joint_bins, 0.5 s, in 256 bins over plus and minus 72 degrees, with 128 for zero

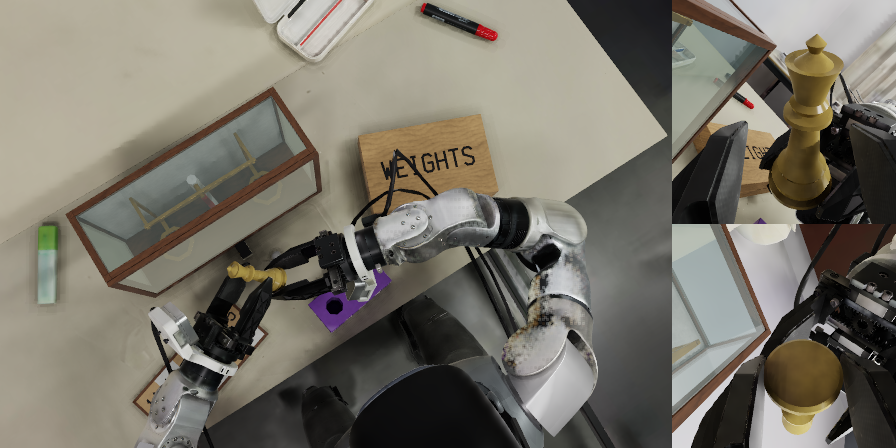R joints -46 -45 24 -29 -91 -43 -1, 249 47 194, 25 94 -22, -88 32 36, 31. L joints -19 34 24 -25 -95 67 -15, 260 68 212, 46 -88 9, -69 -29 67, 44. Camera 151 26 952, 15 -10 -98, -54 -84 0

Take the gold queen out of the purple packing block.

128 128 128 128 128 128 128 76 127 126 130 128 128 130 130 56
